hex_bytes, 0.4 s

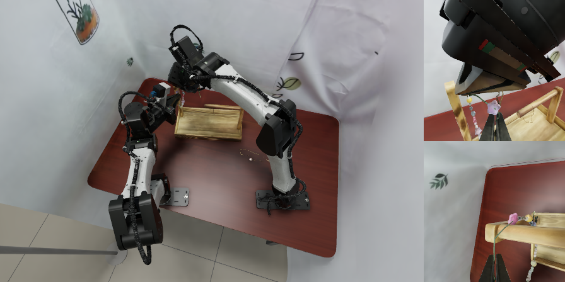R -134 608 557, -50 72 48, 80 59 -6, 3. L -128 623 500, 58 5 81, 81 2 -58, 3. Camera 862, -1 89 46, 100 1 0

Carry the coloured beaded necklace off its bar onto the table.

8FB7BF8068157F0802FFF8687928FD80080B807FFF
